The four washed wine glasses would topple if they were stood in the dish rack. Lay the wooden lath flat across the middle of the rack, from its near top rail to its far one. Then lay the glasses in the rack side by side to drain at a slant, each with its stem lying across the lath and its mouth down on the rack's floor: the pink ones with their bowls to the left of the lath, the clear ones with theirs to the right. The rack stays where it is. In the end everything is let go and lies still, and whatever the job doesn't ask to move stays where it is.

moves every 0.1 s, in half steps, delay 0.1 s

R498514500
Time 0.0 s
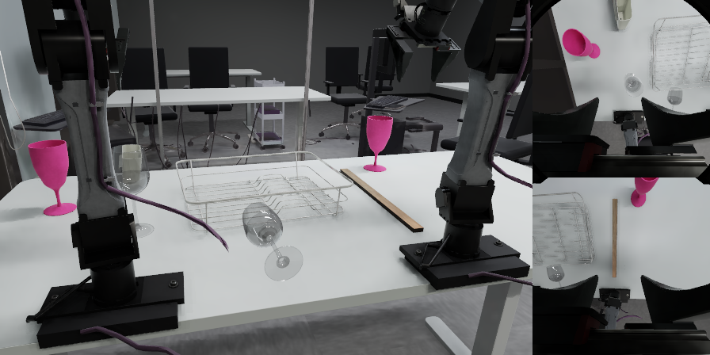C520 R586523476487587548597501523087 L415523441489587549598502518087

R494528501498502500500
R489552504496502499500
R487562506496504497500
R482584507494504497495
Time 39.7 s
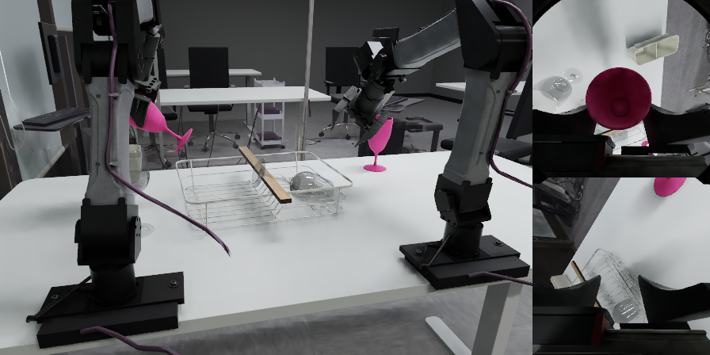C520 R557563504485568571580551468081 L429547479467593516496481598077

R565504521539470477506 L643510550509486443500
R563506522539470477500 L642508547507486442500
R561514520539470477500 L644510546503484443500
R559518519537470475500 L646516546501484443500
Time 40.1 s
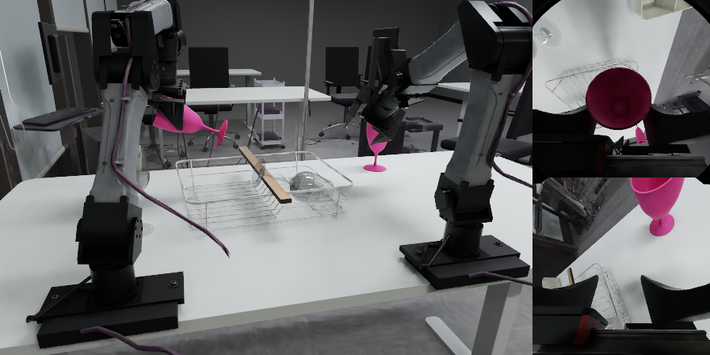C520 R567563511483552584585550486087 L446551484488598516487483598077

R555520519537470475500 L635536542495484452500
R551524520535472474500 L622550535489484463500
R546532515529472475500 L593556534488486475500
R540530514527474477500 L570560528489488484500
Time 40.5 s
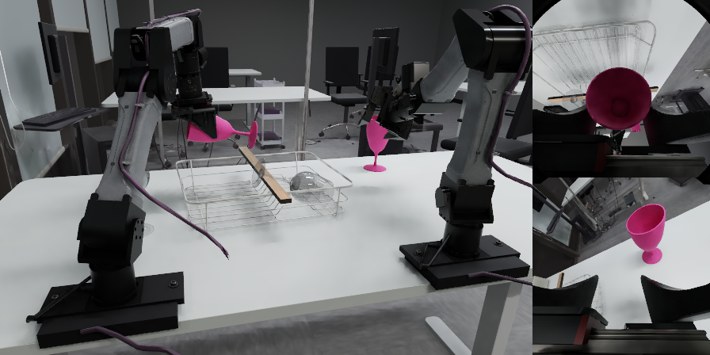C520 R579562519479528594591541508087 L467562489507600507478495597077

R532518514526476479500 L543552518492490490500
R526512515524476480500 L525542517497492493500
R520512514522478482500 L515534509497494495500
R517510516521480484500 L510532502497498495500
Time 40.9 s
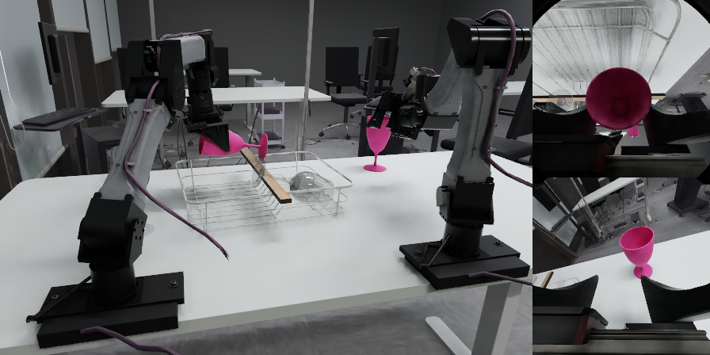C520 R585562524474515595593532521087 L470570491508600503474499597077

R515506517521482486500 L510516502
R515500517519484485500 L510506502
R515494519519486485500 L511490504503498494500
R514484523521488486500 L511488506503498494500
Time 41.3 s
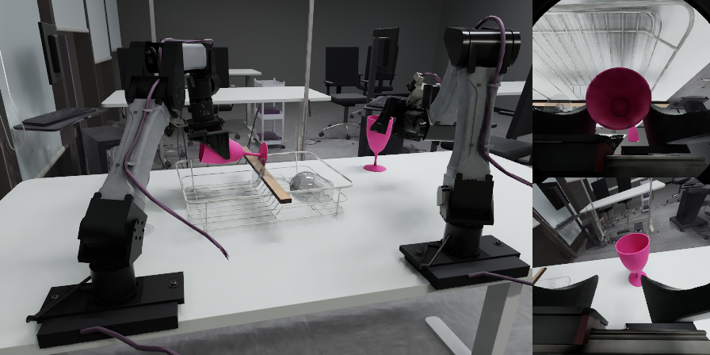C520 R589563528468505594592523530087 L470574491508600501474502597077

R514484523521488488500 L511488506503498494500
R514488521519490487500 L511488506505500495500
R515492519516490489500 L511488506505500495500
R513492517516490489500 L507490505
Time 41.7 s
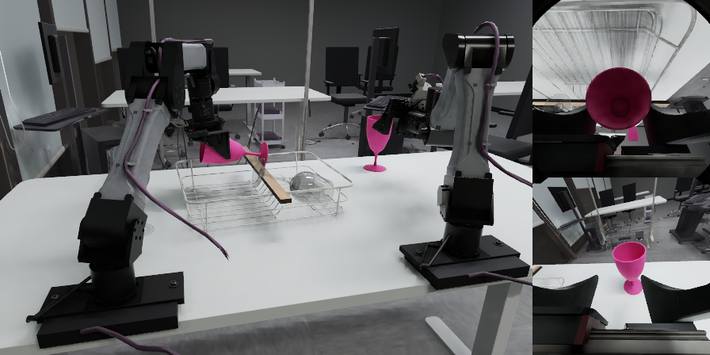C520 R591562531464497593592516536087 L471574491509600501474501596077

R513492517516492491500 L506492501
R512494514514492490500 L504492501
R512498514514492492500 L504492501
R512498512512492492500 L502492498
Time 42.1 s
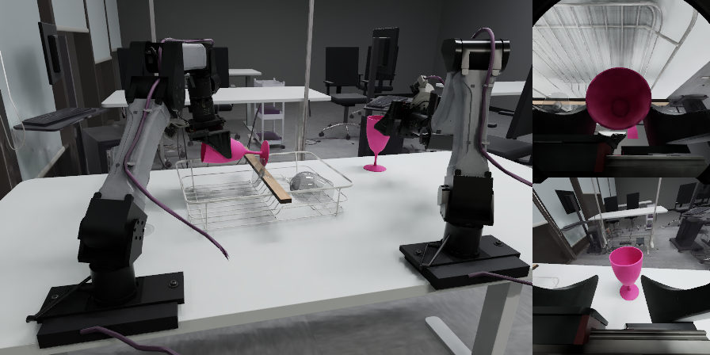C520 R592561534461491591591511540087 L471574491511599502473501596077

R512504510510494492500 L502492498
R511504508510494492500 L500494500
R511504508512494492500 L500494500
R511504508509494494500 L500494498
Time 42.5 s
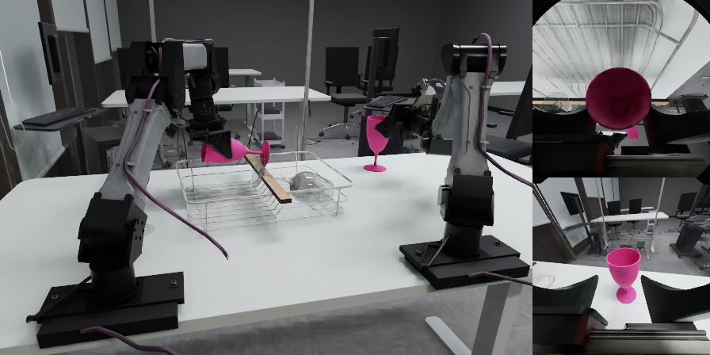C520 R593563535458487590590507543087 L471574491511599502474501596077

R509506508507494493500 L500494498
R509502508507494493500 L500496498
R507500505507496495500
R509500506507496495500
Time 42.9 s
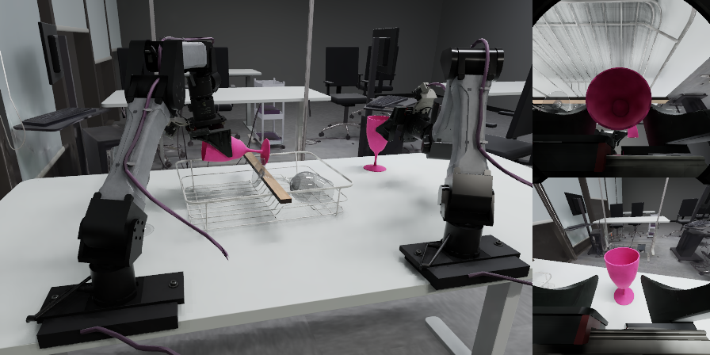C520 R594564536456485588589505545087 L472573491511599503474500597077

R507502503505496495500
R509502506505498495500
R507500503505498495500
R507498503
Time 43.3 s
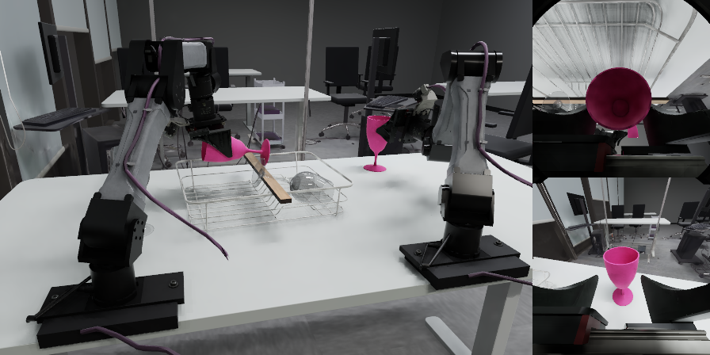C520 R594565537454484588588503547087 L472573491511599502474500597077

R508496502
R508496502
R508494502
R506496501
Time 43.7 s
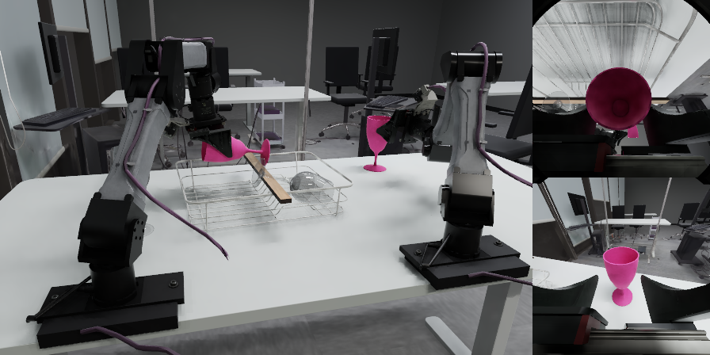C520 R595565537454484587588503547087 L472573491511599502474500596077

hold
hold
hold
hold
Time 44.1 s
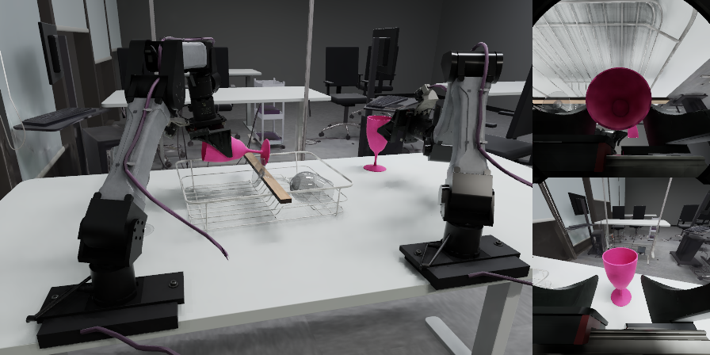C520 R595564537454484587588501547087 L472573491511599502474500597077

L500502500498502498500
L502502500
L502504500
L502506502
L500512500
L498518500
L496516497
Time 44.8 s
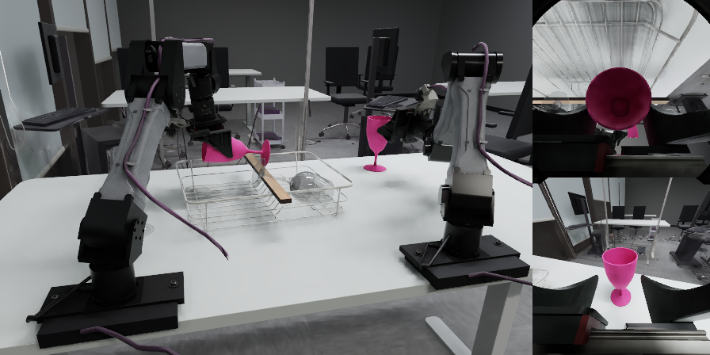C520 R595564537454484587588501547087 L472575491511599502474501597077

L496510497
L494510499
L494504499
L492502498
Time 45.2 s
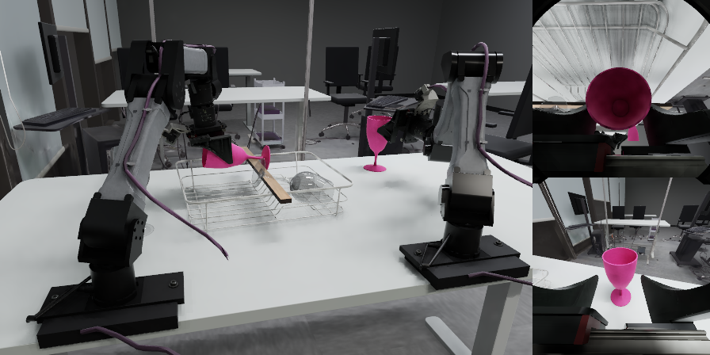C520 R595564537454484587588501547087 L472578491511599501474502596077

L490506498
L490508498
L490512498
L490514498
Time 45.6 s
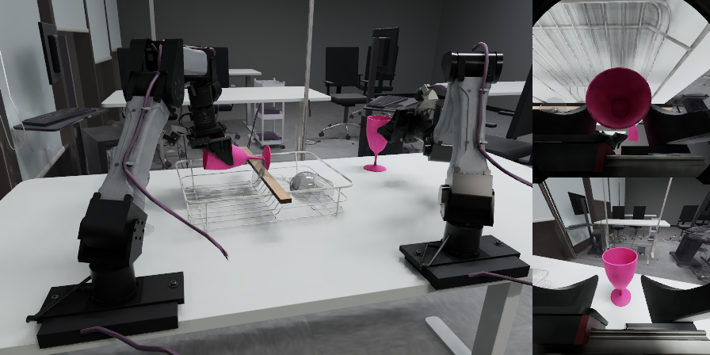C520 R595564537454484587588501547087 L472578491512599502474501597077

L490512498
L488512498
L488514498
L488512498
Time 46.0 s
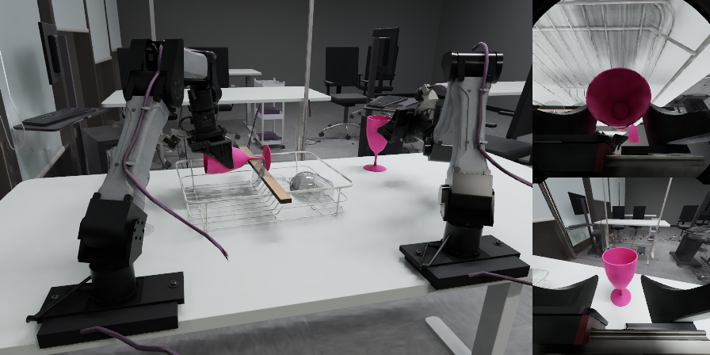C520 R595564537454484587588501547087 L472581491512599502474501597077

L488512498
L488514498
L488512498
L488514498
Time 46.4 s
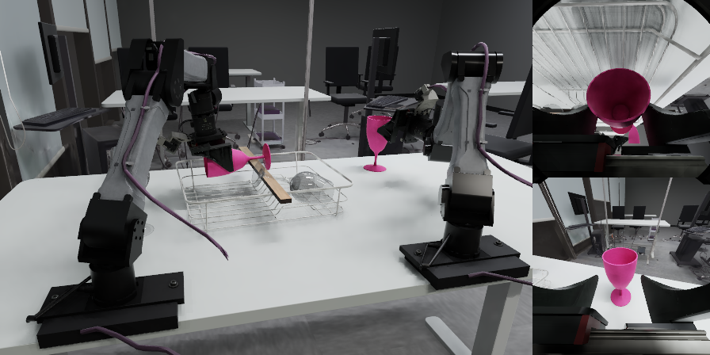C520 R595564537454484587588501547087 L472583491512599502474501597077

L488516500
L488514500
L488516500
L488518500
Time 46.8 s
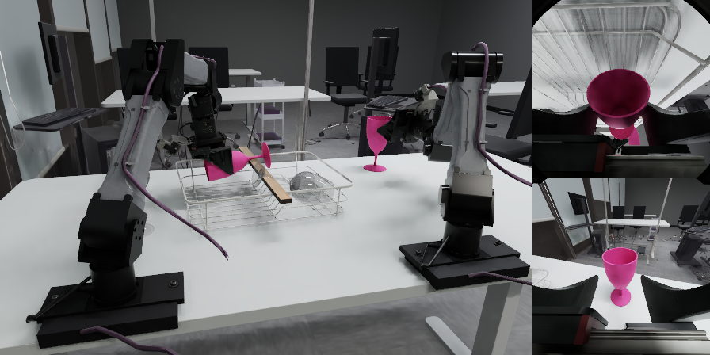C520 R595564537454484587588501547087 L472585491512599502474501597077

L488516498
L490516498
L490518498
L490514500
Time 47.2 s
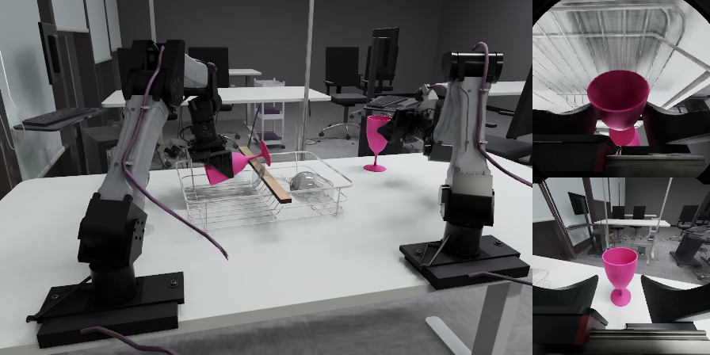C520 R595564537454484587588501547087 L472587491512599502474501597077

L492516498
L492518500
L492518498
L492518498
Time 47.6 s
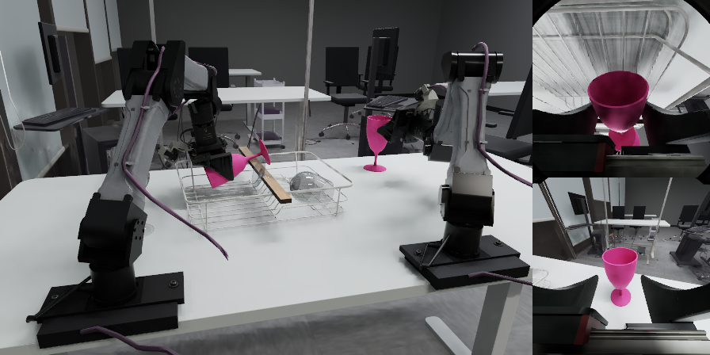C520 R595564537454484587588501547087 L472589491512599502475501597077

L494518499
L494520499
L494522499
L492520498
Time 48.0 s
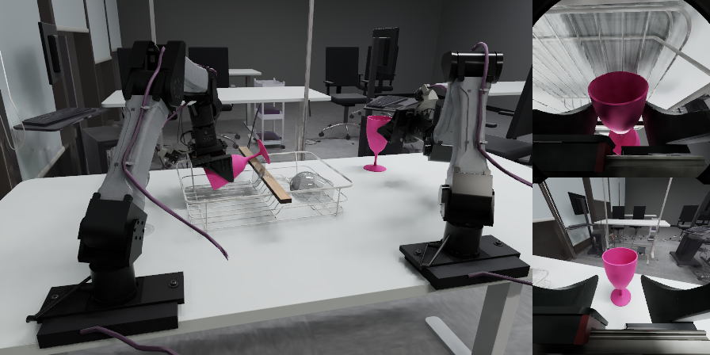C520 R595564537454484587588501547087 L472590491512599503475500597077

L492516498
L490514498
L490514498
L490514498
L492514498
L494514497
L494514497
L494514497
L496512499
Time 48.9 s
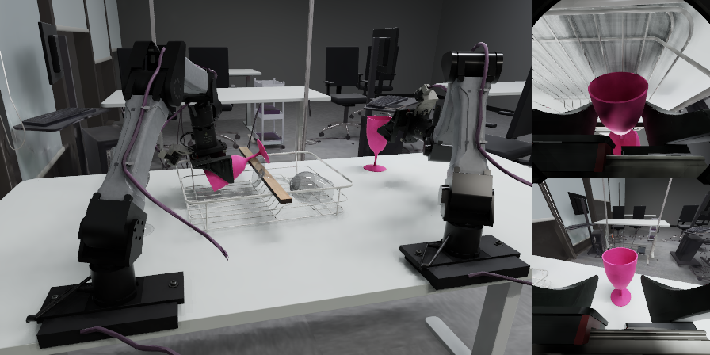C520 R595564537454484587588501547087 L472591491512599503475500597077

L496510499
L496510499
L496510499
L498510500
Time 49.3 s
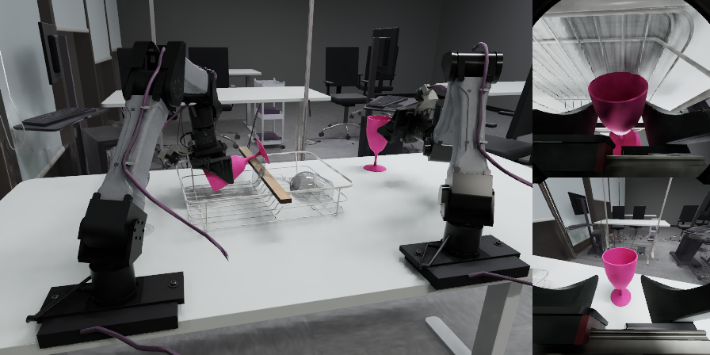C520 R595564537454484587588501547087 L472591491512599502475501597077

L500508500
L500508500
L500506500
L500500500
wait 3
L500500502500500500514
L501500504502500500511
L501494504502500500508
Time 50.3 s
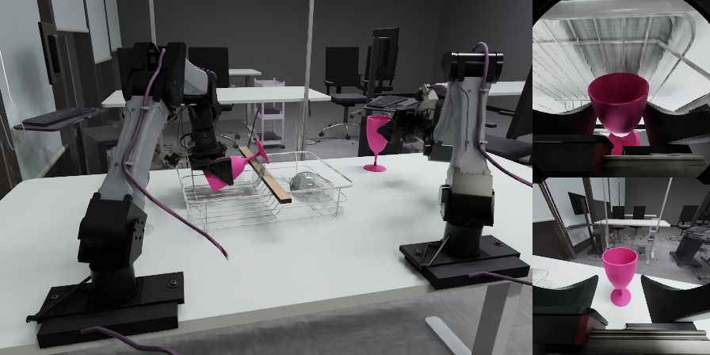C520 R595564537454484587588501547087 L472593490512599501475502597083

L501482504
L501480506506500499500
L503480507506500499500
L501480504
L501480504
L501480504
L501482506
L501482504
L501484504
